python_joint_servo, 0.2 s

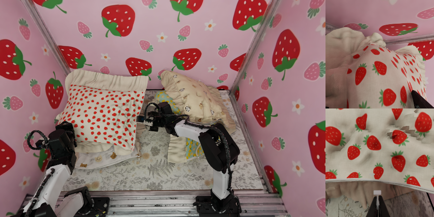R joints 36 109 69 8 -27 -50, 382 58 146, 36 81 -47, 86 -9 49, 3. L joints 16 54 24 10 -13 -79, 304 432 185, 81 47 -34, 42 -7 91, 88. Camera -123 -48 876, 63 0 -78, -1 -100 0
right.servo_j([0.629, 1.898, 1.204, 0.137, -0.468, -0.878])
right.gripper.move(0.003)
left.servo_j([0.283, 0.948, 0.414, 0.177, -0.232, -1.377])
left.gripper.move(0.088)

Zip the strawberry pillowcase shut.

right.servo_j([0.567, 1.957, 1.369, 0.006, -0.502, -0.920])
right.gripper.move(0.000)
left.servo_j([0.292, 0.950, 0.413, 0.186, -0.224, -1.344])
left.gripper.move(0.048)
